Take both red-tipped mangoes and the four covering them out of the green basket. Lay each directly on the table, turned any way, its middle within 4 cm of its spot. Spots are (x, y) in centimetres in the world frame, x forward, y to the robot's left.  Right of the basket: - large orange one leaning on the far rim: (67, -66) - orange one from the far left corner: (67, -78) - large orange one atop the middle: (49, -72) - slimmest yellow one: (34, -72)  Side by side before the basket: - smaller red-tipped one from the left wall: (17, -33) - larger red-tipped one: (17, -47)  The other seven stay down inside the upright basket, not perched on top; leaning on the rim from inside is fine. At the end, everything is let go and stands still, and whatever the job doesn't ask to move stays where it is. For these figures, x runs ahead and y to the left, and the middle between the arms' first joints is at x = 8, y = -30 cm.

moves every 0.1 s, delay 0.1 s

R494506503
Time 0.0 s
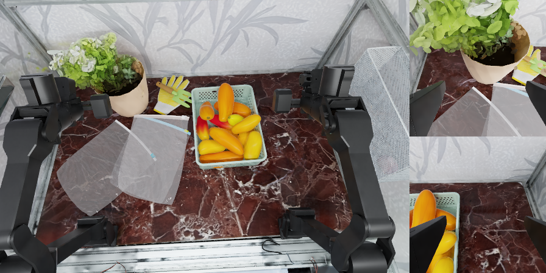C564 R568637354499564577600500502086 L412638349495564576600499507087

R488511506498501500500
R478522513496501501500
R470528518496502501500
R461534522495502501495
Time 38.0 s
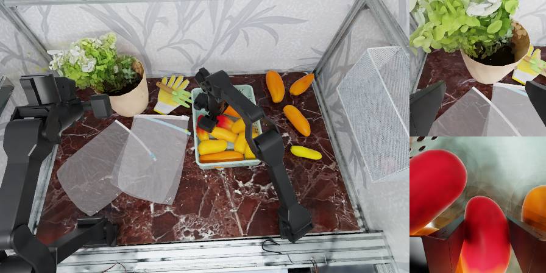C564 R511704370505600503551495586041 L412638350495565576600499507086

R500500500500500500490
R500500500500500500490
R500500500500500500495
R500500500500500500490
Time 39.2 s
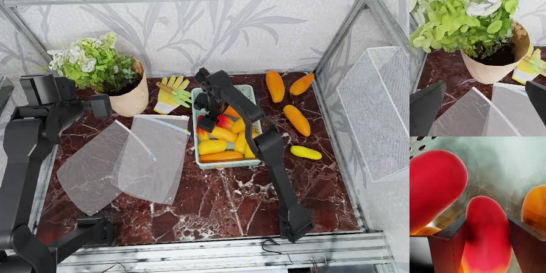C564 R511704369505600503551495586037 L412638350495565576600499507086

R490485511507500503500
R487473512510500505500
R487465511511500506500
R493451505512500507500
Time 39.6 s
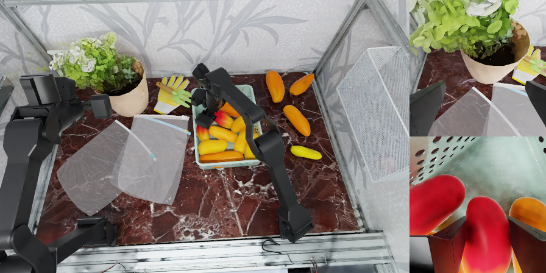C564 R507697373500599512551490586037 L412638350495565576600499507086

R499442498512500507500
R501437495512500507500
R502436495512500507500
R502446495511500505500
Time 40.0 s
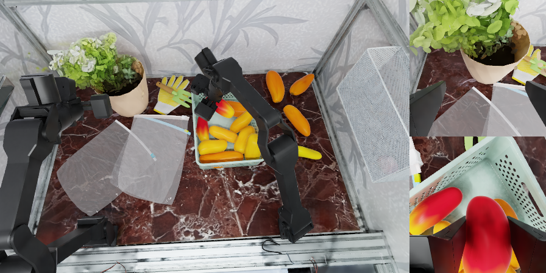C564 R506674373490595528552481583037 L412638350495565576600499507086

R501456496509500504500
R500477498504500502500
R500493500
hold
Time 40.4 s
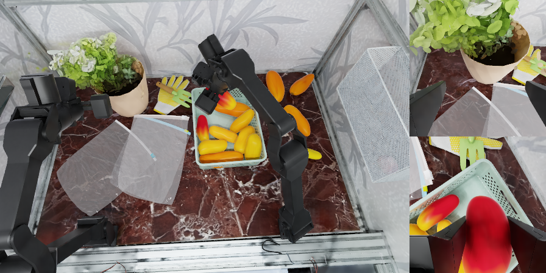C564 R506660372485592537553475581037 L412638350495565576600499507086

hold
hold
hold
R503503490
R504506480498500499500
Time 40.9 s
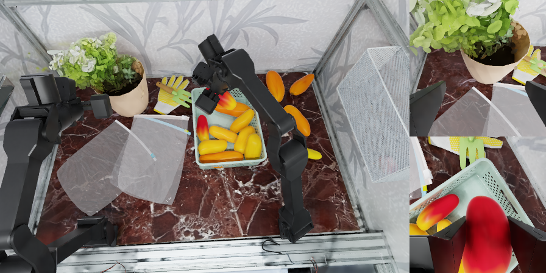C564 R507660372485592537553476581037 L412638350495565576600499507086

R507513463495500497500
R510517450493500496500
R512522439492499495500
R514524436492500495500
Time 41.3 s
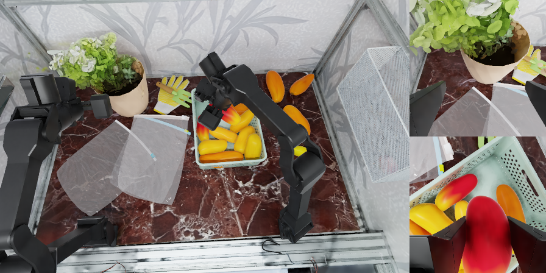C564 R510665356489595531552479583037 L412638350495565576600499507086

R514525435492500495500
R515525435492500495500
R515524435492499495500
R515525434492499495500
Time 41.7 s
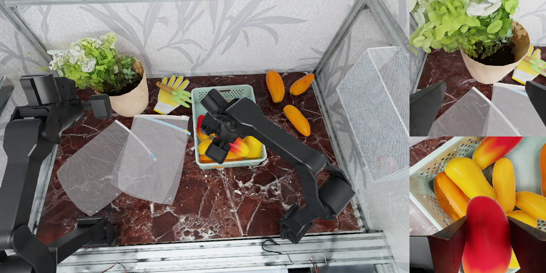C564 R516674330496598520550485585037 L412638350495565576600499507086

R516523435492500496500
R516523433492500495500
R515522438493500495500
R514522443493500496500
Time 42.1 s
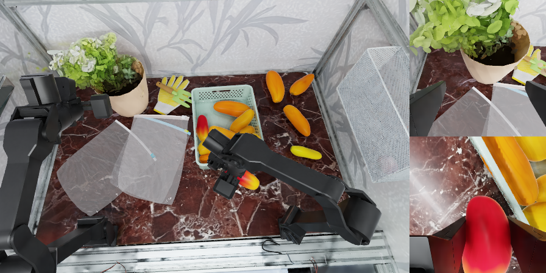C564 R523683303503599510549490587037 L412638350495565576600499507086

R510528461495500498500
R506534478497500499500
R502535492
R500533498
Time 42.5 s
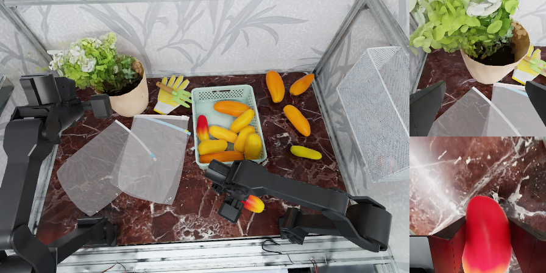C564 R527694289506600504549493587037 L412638350495565576600499507086

R500525500
R500518500
R500509500500500499523
R501505499500500499523
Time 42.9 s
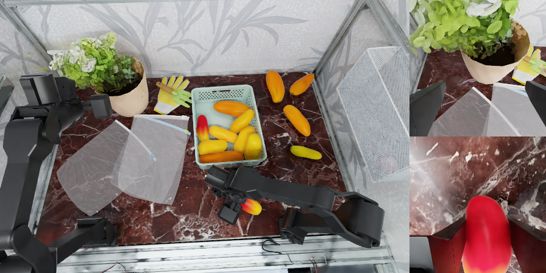C564 R527704289506600504549493587042 L412638350495564576600499507086

R499501500500500500515
hold
hold
hold
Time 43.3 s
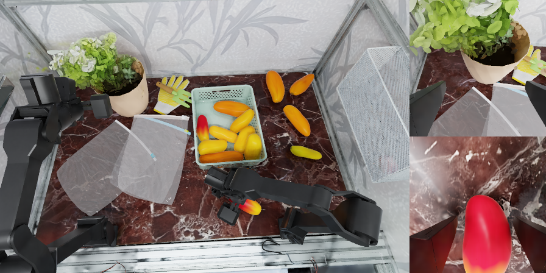C564 R527704289506600504549493587062 L412638350495564576600499507086

hold
R500491500
R500482500
R498468505500502501500
R497459510500504502500
R491458529499510505500
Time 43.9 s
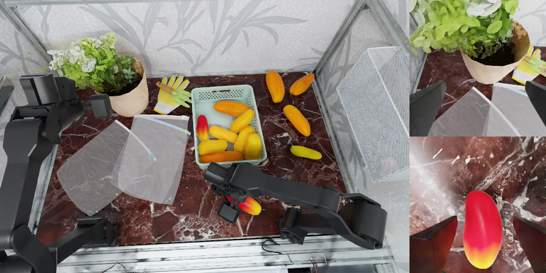C564 R526695290506600504551493586062 L412638350495564576600499507086

R489464545497515506500
R484472557496520508495
R483478559496521509495
R481486561496523510491
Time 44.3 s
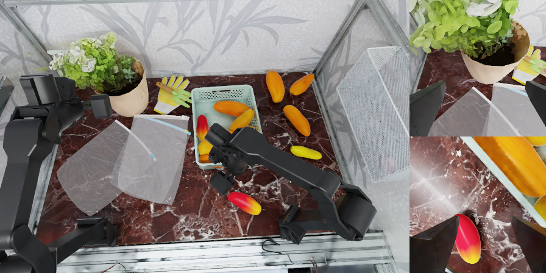C564 R521682309497600500568502573056 L412638350495564576600499507086

R481489562495524510494
R480493562495525511495
R479495562495525511505
R480497562495524511500
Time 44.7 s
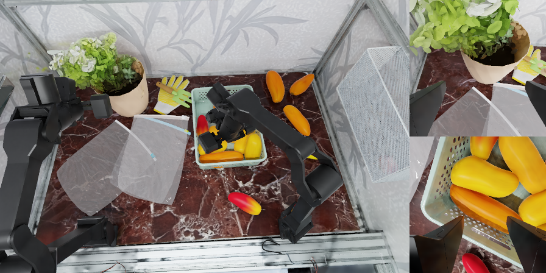C564 R512678333482598497587517545047 L412638350495564576600499507086

R480498562495524510500
R483499557496521509500
R485502552497519508500
R490502537498513506500
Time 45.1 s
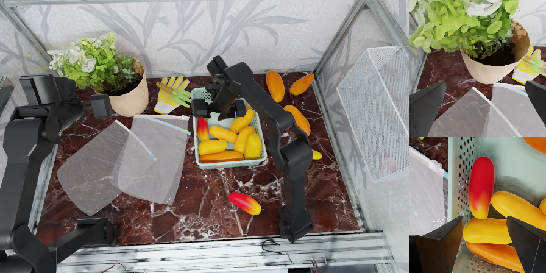C564 R504678357469595498594531515047 L412638350495564576600499507086

R494502525498509504500
R497501511499504502500
R499500504
hold
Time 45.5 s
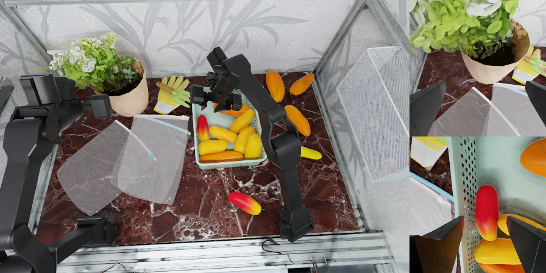C564 R502679366464593500593536504047 L412638350495564576600499507086

hold
hold
hold
R499508500499501499500
R498515500
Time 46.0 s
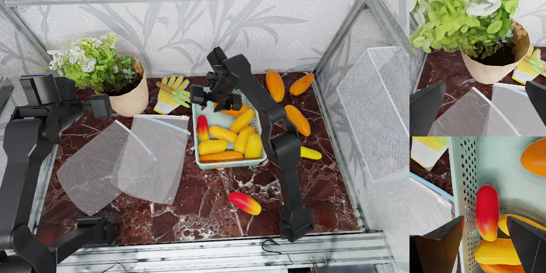C564 R501680366464593500593536504047 L412638350495564576600499507086

R496528500
R494535501499500499500
R493533501
R493529500
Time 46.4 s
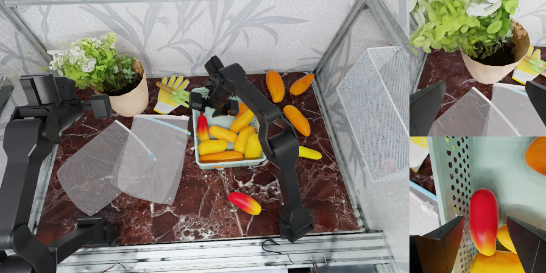C564 R500690366466594499594534503047 L412638350495564576600499507086

R492523500
R493521500
R494516500
R496514500
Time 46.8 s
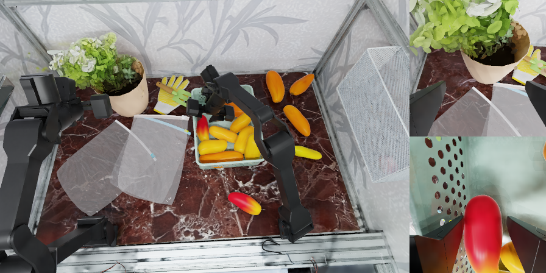C564 R497699366466594499594534503047 L412638350495564576600499507086

R497508500500500499495
R498504501500500499495
R499501500500500500495
R500500500500499500490
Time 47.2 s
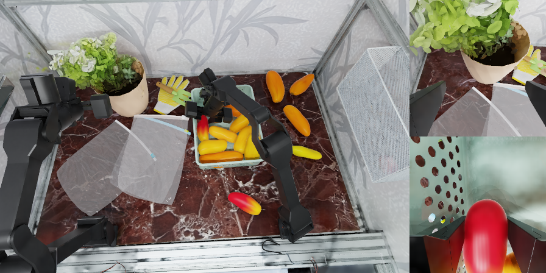C564 R496702366466594499594534503041 L412638350495564576600499507086

R500500500500499500495
R500499501500500500490
R500500500500500500490
R500500500500500500495
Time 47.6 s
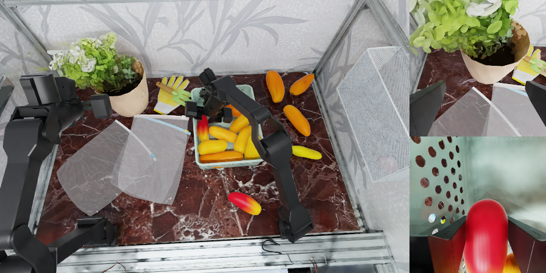C564 R496702366466594498594534503037 L412638350495564576600499507086

R500500499500500500490
R502492501500500500495
R504484503500500500495
R506473505501500500495
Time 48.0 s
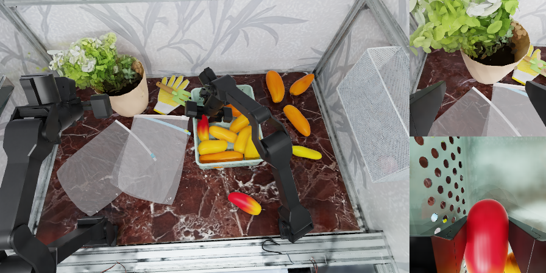C564 R496701366466594498594534503035 L412638350495564576600499507086

R506466503501500501505
R503456500504500503500
R502451497506500504500
R501446495508500505500
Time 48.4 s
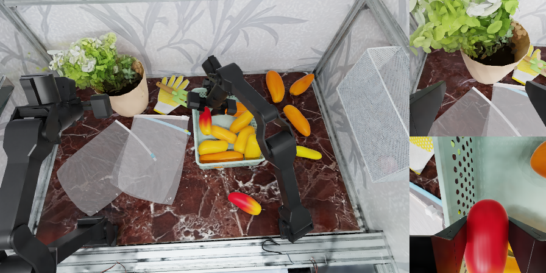C564 R498687367464593501593535504035 L412638350495564576600499507086

R500444495508500505500
R500452496506500504500
R500461496505500504500
R501481497503500502500
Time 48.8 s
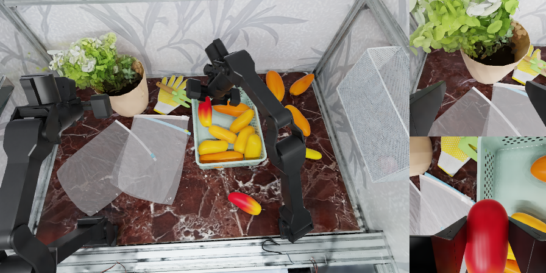C564 R498666365459590510591541508035 L412638350495565576600499507086

R501493499
hold
hold
hold
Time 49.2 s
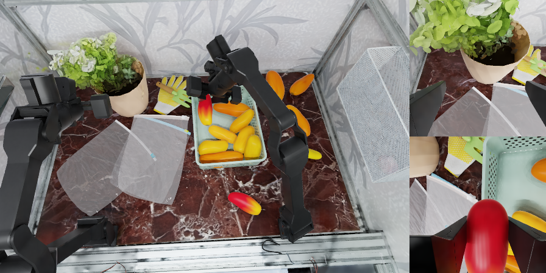C564 R498663365457590512590542509035 L412638350495565576600499507086

hold
R500502492499499498500
R499505482500497495500
R498510463499495491500
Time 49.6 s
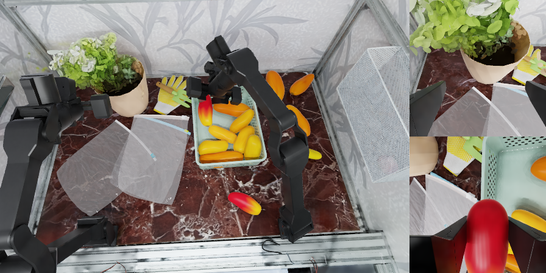C564 R498663363459591511591540509035 L412638350495565576600499507086

R499514451499493488500
R498518441499491486500
R498520437499491485500
R497521435499492485500
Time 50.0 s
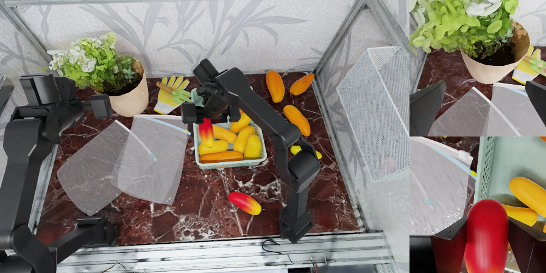C564 R498669342474596506595524519035 L412638350495565576600499507086

R497521435499492486500
R497523437499492486500
R497525437499492487500
R497530441499492487500
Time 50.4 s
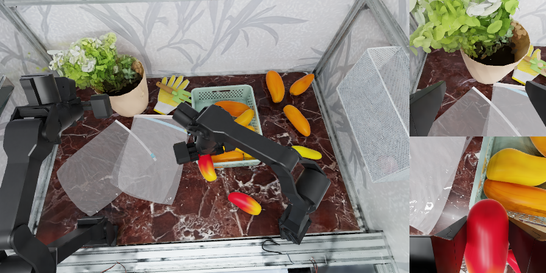C564 R497677316493600503595506531035 L412638350495565576600499507086

R496534443499492486500
R496535455499494489500
R497534465500495491500
R498532483500497495500
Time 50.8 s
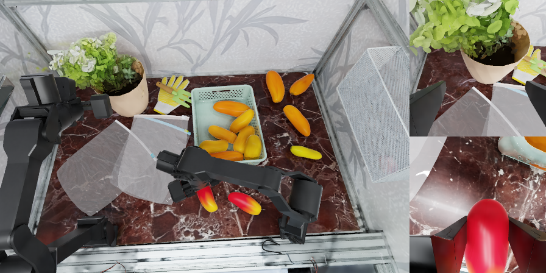C564 R496690295509600503591491540035 L412638350495565576600499507086

R499531493
R500524500
R501518499
R500509500500500500523
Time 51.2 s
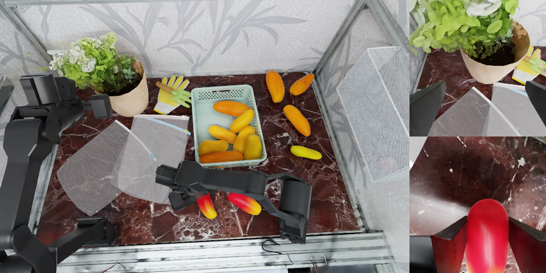C564 R495701292512599503590488542035 L412638350495565576600499507086

R500505500500500500523
R500501500500500500514
hold
hold
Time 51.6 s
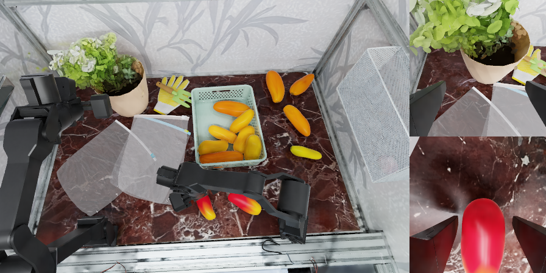C564 R496703292512599503590488542059 L412638350495565576600499507086

hold
hold
R500493499
R499486499
R498473500
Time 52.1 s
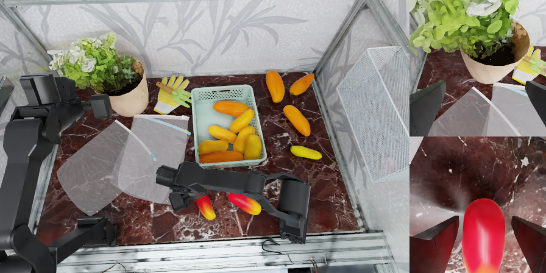C564 R495701292512599503590488542058 L412638350495565576600499507086

R498464500
R498459499
R499461499
R499470499
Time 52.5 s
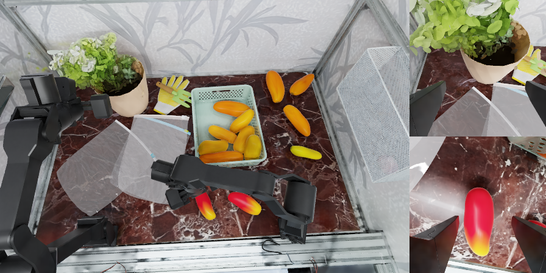C564 R495687292512599503590487542058 L412638350495565576600499507086

R500480499
R500491499
R500497500
hold
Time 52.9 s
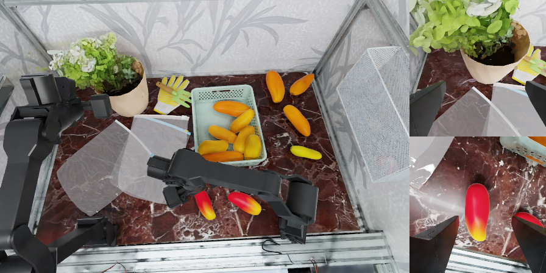C564 R494680291512599503590487542058 L412638350495565576600499507086

hold
hold
hold
hold
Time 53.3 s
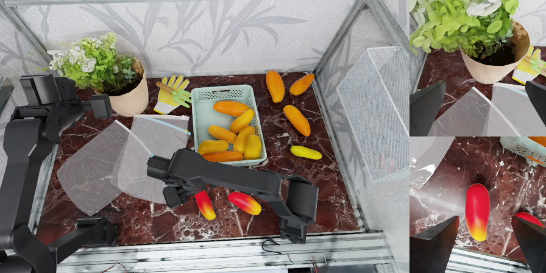C564 R494680291512599503590488542058 L412638350495565576600499507086

hold
hold
hold
hold
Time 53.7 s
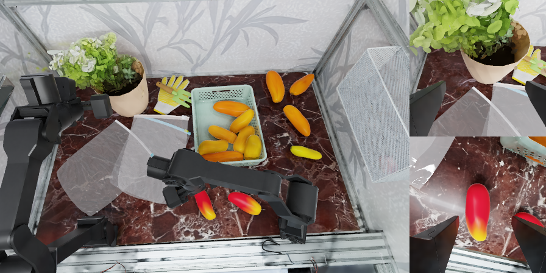C564 R494680291512599503590488542058 L412638350495565576600499507086

hold
hold
hold
hold
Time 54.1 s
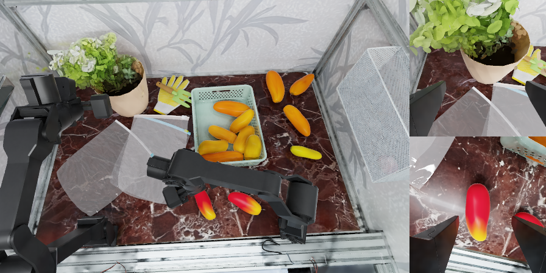C564 R494680291512599503590488542058 L412638350495565576600499507086

done
